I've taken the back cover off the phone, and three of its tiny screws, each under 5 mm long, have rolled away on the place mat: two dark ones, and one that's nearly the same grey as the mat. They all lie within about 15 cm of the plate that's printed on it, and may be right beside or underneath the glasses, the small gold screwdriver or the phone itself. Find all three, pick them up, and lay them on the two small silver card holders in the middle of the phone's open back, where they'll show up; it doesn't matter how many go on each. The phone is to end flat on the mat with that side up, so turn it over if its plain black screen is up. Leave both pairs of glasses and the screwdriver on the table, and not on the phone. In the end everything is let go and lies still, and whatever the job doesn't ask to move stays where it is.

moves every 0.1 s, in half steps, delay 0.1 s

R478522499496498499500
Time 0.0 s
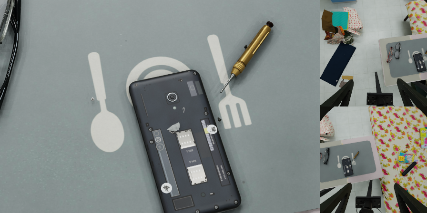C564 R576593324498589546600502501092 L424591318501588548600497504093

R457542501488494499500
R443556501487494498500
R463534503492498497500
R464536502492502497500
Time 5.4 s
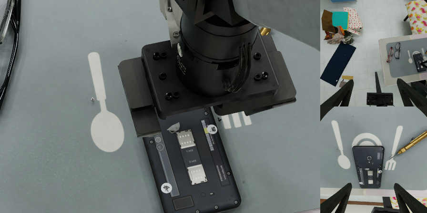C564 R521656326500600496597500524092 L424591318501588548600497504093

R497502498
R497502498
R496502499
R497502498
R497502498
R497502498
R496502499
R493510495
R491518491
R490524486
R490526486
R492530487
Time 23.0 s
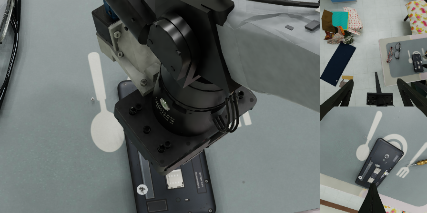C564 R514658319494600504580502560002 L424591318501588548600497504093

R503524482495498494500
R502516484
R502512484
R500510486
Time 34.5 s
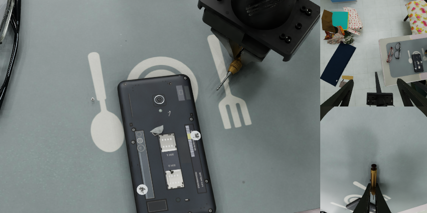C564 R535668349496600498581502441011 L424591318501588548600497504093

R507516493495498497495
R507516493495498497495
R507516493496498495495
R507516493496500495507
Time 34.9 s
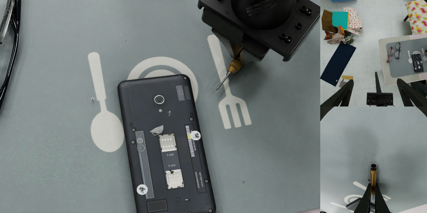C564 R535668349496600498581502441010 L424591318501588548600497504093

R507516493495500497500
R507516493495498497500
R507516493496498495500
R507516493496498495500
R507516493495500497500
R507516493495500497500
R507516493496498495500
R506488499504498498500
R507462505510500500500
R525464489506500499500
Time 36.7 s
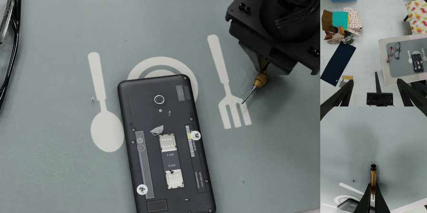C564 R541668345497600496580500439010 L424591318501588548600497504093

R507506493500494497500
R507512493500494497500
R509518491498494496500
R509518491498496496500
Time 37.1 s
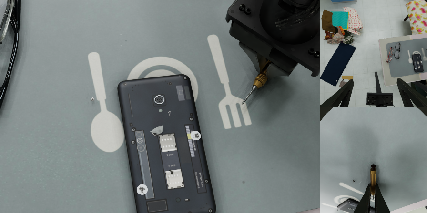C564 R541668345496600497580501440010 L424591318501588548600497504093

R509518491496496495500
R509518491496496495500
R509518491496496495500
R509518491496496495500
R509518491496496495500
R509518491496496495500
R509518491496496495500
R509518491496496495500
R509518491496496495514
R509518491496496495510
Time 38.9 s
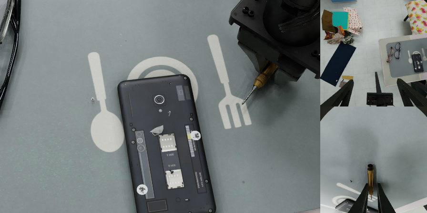C564 R542668344497600497580500439020 L424591318501588548600497504093

R494416518530494507500
R493386527539494508500
R492390529537486507500
R492412521531478505500
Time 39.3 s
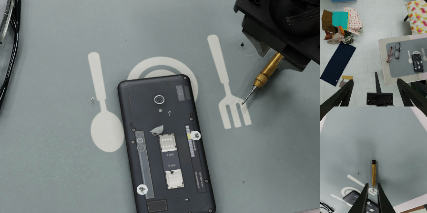C564 R542659346495600508580509440020 L424591318501588548600497504093

R491444516518464498500
R491454513512454494500
R487456518510446493500
R480452528510442493500
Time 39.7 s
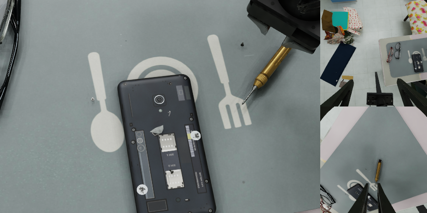C564 R541654348493599514587513453020 L424591318501588548600497504093

R477460533510440493500
R475474531509440491500
R474488526504438491500
R471490523503438490500
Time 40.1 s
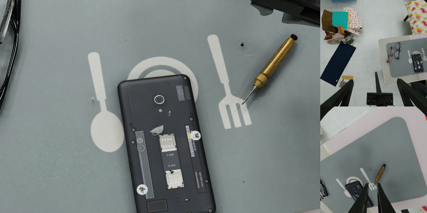C564 R540651352493599515596511475020 L424591318501588548600497504093

R469492522504438491500
R469492519507436490500
R474496516507436490500
R478498514505436489500
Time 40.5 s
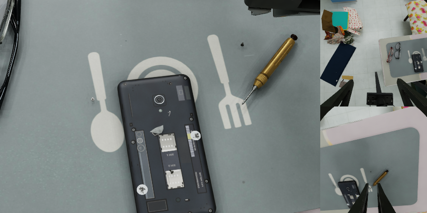C564 R538653354493599512600507502020 L424591318501588548600497504093

R480506510499450492500
R483512510493464493500
R484516506492476494500
R485514504493484495500
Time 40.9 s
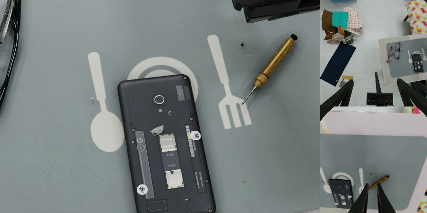C564 R537657355495600507598504521020 L424591318501588548600497504093

R485508504497488498500
R484500506500490497500
R485498507500490497500
R485498507500490500500
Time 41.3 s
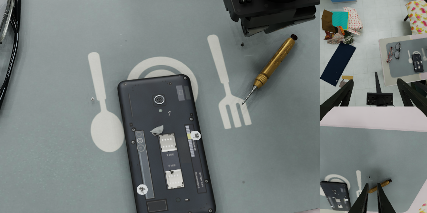C564 R537662354496600502597503523020 L424591318501588548600497504093

R487500505498490499500
R487502505498492499500
R485496507500492500500
R485490507503492500500
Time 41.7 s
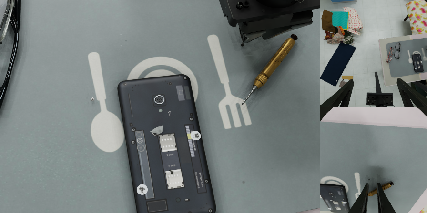C564 R537664354497600500597503523020 L424591318501588548600497504093

R484484508504492501500
R484482508504492501500
R484482508504492501500
R484482508504492501500
R484482508504492501500
R484482508504492501500
R487484508504492501500
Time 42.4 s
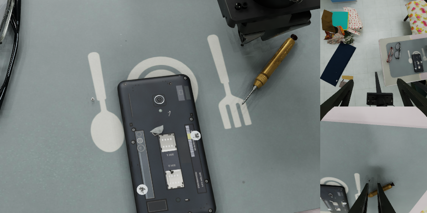C564 R537664354497600500597503524020 L424591318501588548600497504093

R492490504
R499494502
R499494502
R499494502
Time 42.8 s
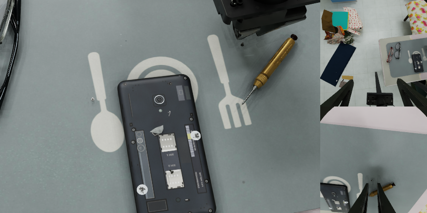C564 R535664354497600501596503526020 L424591318501588548600497504093

R499494502
R499494502
R499494502
R499494502
R499494502
R499494502
R500496503
R502496501
R500496500
R502496501
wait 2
R497506493496502502500
R495516487490502503500
R495516487490502503500
R495524489490502503500
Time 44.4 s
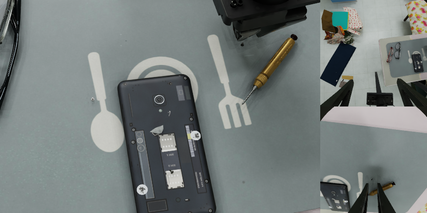C564 R536663354497600499596503527020 L424591318501588548600497504093

R497532490490502503500
R495534489489502502500
R495530489490502503500
R496528492492502501500
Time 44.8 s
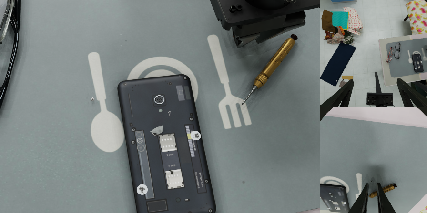C564 R536666353498600497596503527020 L424591318501588548600497504093

R497526490492502501500
R495532489489502502500
R495530489489502502500
R497524490492502501500
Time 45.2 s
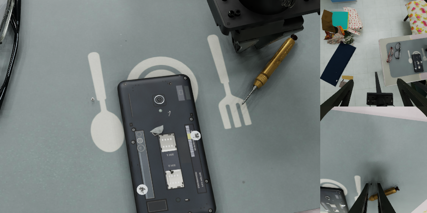C564 R536668353499600495596503527020 L424591318501588548600497504093

R496524492493502503500
R496524492493502503500
R497524490493502503500
R497524490493502503500
R495524489493502503500
R495524489493502503500
R497524488493502503500
R497524488492502501500
R497524488492502501500
R497524488493502503500
R497524490493502503500
R497524488492502501500
R497524488492502501500
R497524490493502503500
R497524490493502503500
R497524490493502503500
R497524488493502503500
R497524488493502503500
R497524488492502501500
R497524488492502501500
R497524488493502503500
R497524490493502503500
R497524488492502501500
R497524488492502501500
R497524490493502503495
R496524492493502503495
R495524489493502503494
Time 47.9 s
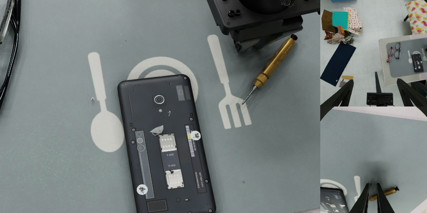C564 R536668353499600495596502527017 L424591318501588548600497504093

R495524489492502504494
R495524489492502504495
R494524488492502504495
R495524489492502504495
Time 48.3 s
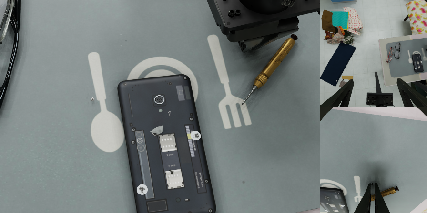C564 R536668353499600495596502527007 L424591318501588548600497504093

R494524488492502504495
R494524488492502504500
R494524488492502504500
R495524487492502504500
R494524488492502504507
R495524487492502504500
R495524487492502504500
R495524487492502504500
R495524487492502504500
R495524487492502504500
R495522487492502504500
R495522487492502504500
R493484495503502507500
R492446501513500509500
R488410506522500514500
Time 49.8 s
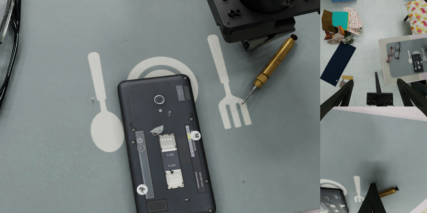C564 R536668353499600495596502527002 L424591318501588548600497504093

R487374515531500515500
R477370498535494513500
R469390471533488509500
R463432439523482506500
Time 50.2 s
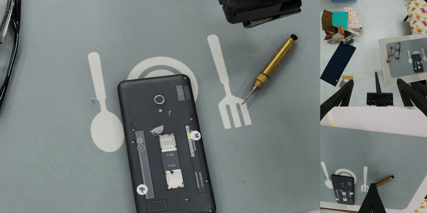C564 R533655352493600506596505529002 L424591318501588548600497504093

R462460423513478502500
R465474421510478500500
R478474448512484501500
R479472450513484502500
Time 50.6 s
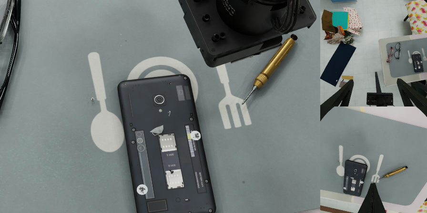C564 R526652340490599508591506540002 L424591318501588548600497504093

R476472444513484502500
R468472428512480501500
R477472449512486501500
R479474453513486502500
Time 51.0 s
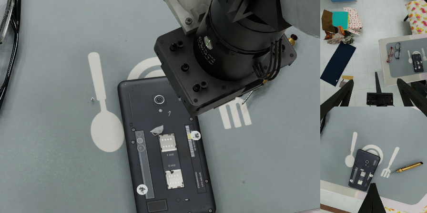C564 R520652329489599508587506550002 L424591318501588548600497504093

R480478446513486502500
R473478431513482502500
R484476457513490502500
R495494472507496497500
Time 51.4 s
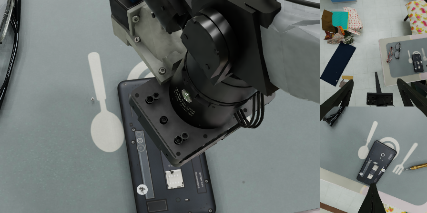C564 R515652319487599508580506559002 L424591318501588548600497504093

R502512480502500494500
R502520477499500492500
R506526485497502490500
R512530494495504489500
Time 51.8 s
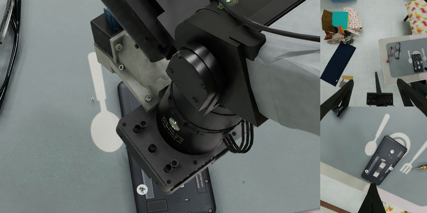C564 R513654314488599506578506562002 L424591318501588548600497504093

R515528496497504488500
R514522498499504492500
R513516499500504493500
R513516499500504493500
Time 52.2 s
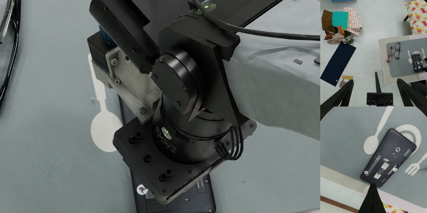C564 R514658313491600502578506562002 L424591318501588548600497504093

R512518501499504492500
R512518501500504490500
R510510503502504494500
R509500504505504496500
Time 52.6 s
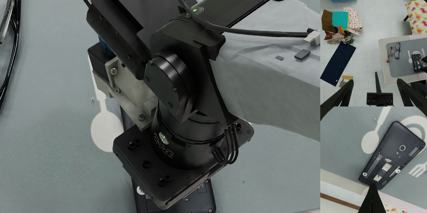C564 R514661312494600498578506562002 L424591318501588548600497504093

R508496506505504496500
R508496506505504496500
R508496506507504497500
R508496506507504497500
R508496506505504496500
R509496504505504496500
R509496504505504496500
R509496504505504496500
R509496504505502496500
R509496504505502496500
R509496504505502496500
R509496504505502496500
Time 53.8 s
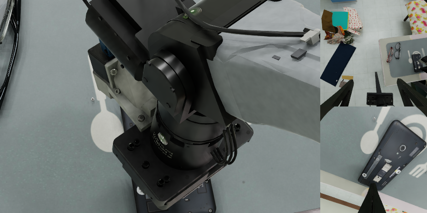C564 R514662313495600499579505562002 L424591318501588548600497504093

R508496503505502496500
R508496503
R508496503
R508496503
R508496503
R506496502
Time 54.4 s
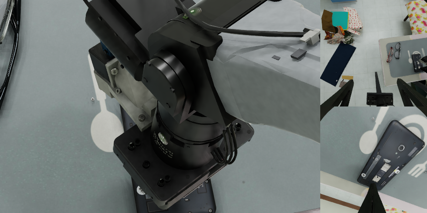C564 R515662313496600499579504561002 L424591318501588548600497504093

R504496501
R502494501
R499494502
R499492502
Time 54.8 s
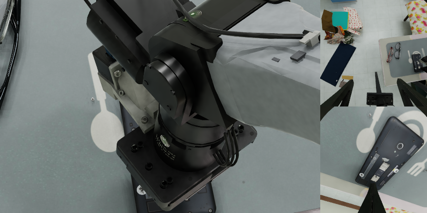C564 R516662313497600500579502561002 L424591318501588548600497504093

R497492500
R500502503503500500500
R504512505501500496500
R504510505
R503516502498500496500
R504522501496500495500
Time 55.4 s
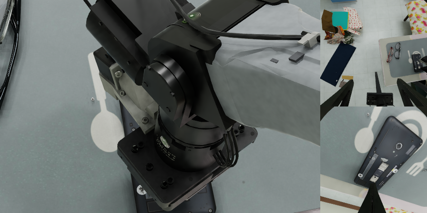C564 R516663313499600501579501561002 L424591318501588548600497504093

R504526498495500494500
R505526496493500493500
R505524496493500495500
R505524496493500495500
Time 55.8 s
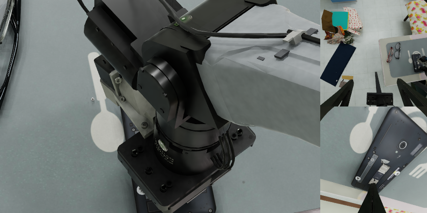C564 R517665313501600499579500561002 L424591318501588548600497504093

R503522495493500495500
R503522495493500495500
R503522495493500495500
R503522495493500495500
R503522495493500495500
R503522495493500495500
R503522495493500495500
R503522495493500495500
R503522495493500495500
R503522495493500495514
R503522495493500495509
R502522494492500497500
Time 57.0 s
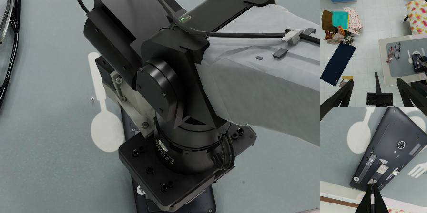C564 R518666313503600500579498561010 L424591318501588548600497504093

R500522490491500499500
R501522491491500499500
R501522491491500499500
R501522491491500499500
R501522491491500499500
R501522491491500499500
R495492497501500506500
R490460503510500514500
R485424511519500521500
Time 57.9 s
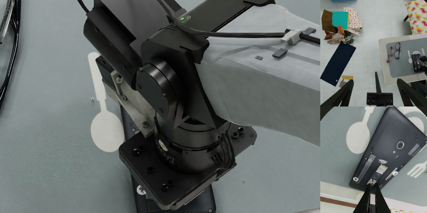C564 R518665313503600500579498561011 L424591318501588548600497504093

R476392520528500530500
R462400536525500527500
R451422548518498520500
R457452543508498513500
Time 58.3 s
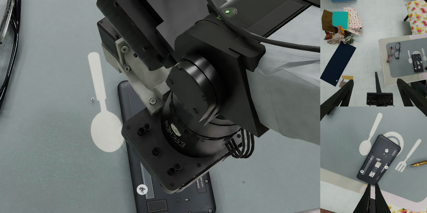C564 R515652317492599513580499561011 L424591318501588548600497504093

R452476547500498507500
R446496552493498503500
R436502565492496501500
R432500567492496501506
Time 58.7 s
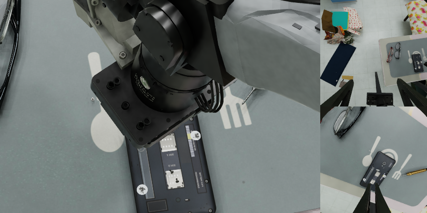C564 R508649325490598515580499561011 L424591318501588548600497504093

R431498569492496501506
R439500562493496503500
R454520543490496500500
R470532525487496498500
